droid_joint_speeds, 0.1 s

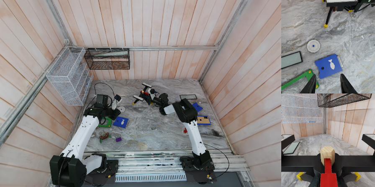R joints 24 141 76 69 -36 1, 502 26 98, 50 87 6, 87 -50 2, 23. L joints -8 68 58 -45 16 22, 298 213 178, 49 -35 -80, -58 -82 0, 41. Camera -117 59 880, 63 -1 -78, -2 -100 0

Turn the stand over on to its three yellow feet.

[0.00, -0.02, -0.01, 0.01, 0.00, 0.00, 0.91, 0.00, 0.00, 0.00, 0.00, 0.00, 0.00, 0.57]
